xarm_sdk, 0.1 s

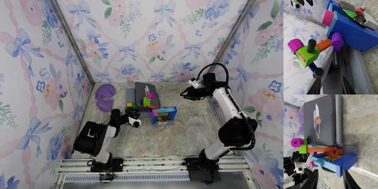R 383 -214 251, 33 64 -69, 4 -74 -67, 43. L 314 105 139, 50 -85 -17, -40 -5 -92, 34. Camera -116 85 900, 62 -1 -78, -1 -100 0
right.set_servo_cartesian([383.2, -214.4, 250.8, -135.9, -15.7, -11.2])
right.set_gripper_position(393)
left.set_servo_cartesian([314.2, 104.7, 139.3, -100.6, -21.1, -145.3])
left.set_gripper_position(312)

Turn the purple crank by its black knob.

right.set_servo_cartesian([383.1, -214.2, 251.1, -135.8, -15.8, -11.2])
right.set_gripper_position(396)
left.set_servo_cartesian([311.2, 105.6, 132.5, -102.0, -21.4, -145.4])
left.set_gripper_position(323)
